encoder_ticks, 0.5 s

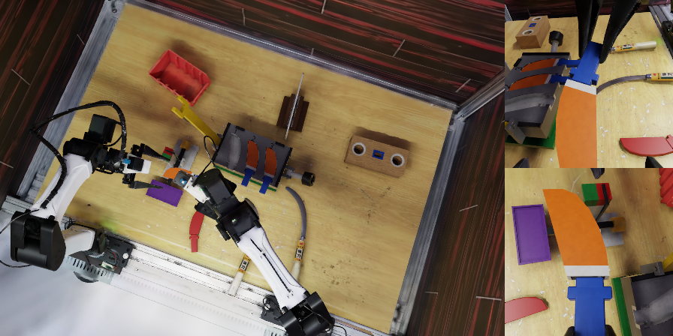R joints 53 91 78 -39 -5 -25, 239 47 204, 29 55 -79, 96 -22 20, 18. L joints 5 78 48 -54 71 89, 237 168 194, 12 -94 -32, -99 -10 -10, 71. Camera 69 -144 1469, 20 7 -98, 33 -94 0
2654,3088,2933,1606,1989,1758,18,2105,2932,2599,1435,2856,3062,71

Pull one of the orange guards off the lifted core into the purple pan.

2654,3088,2933,1606,1991,1758,0,2037,2892,2527,1706,2835,2814,72
